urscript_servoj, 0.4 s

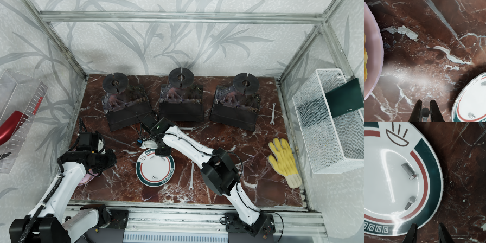R joints 51 135 118 -69 -3 -37, 294 67 57, 0 8 -100, 100 -5 -1, 26. L joints 5 72 41 -46 10 -22, 230 289 69, 22 -17 -96, 40 -88 25, 10. Camera 28 -32 927, 43 2 -90, 3 -100 -1
servoj([0.8838, 2.3554, 2.0519, -1.2067, -0.0504, -0.6490]) # right
rq_move(185) # right
servoj([0.0849, 1.2567, 0.7138, -0.8016, 0.1693, -0.3920]) # left
rq_move(228) # left

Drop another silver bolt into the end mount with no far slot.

servoj([1.0245, 2.3124, 2.0346, -1.2618, -0.0076, -0.4336]) # right
rq_move(184) # right
servoj([0.2613, 1.2995, 0.8033, -0.6164, 0.4066, -0.1205]) # left
rq_move(255) # left
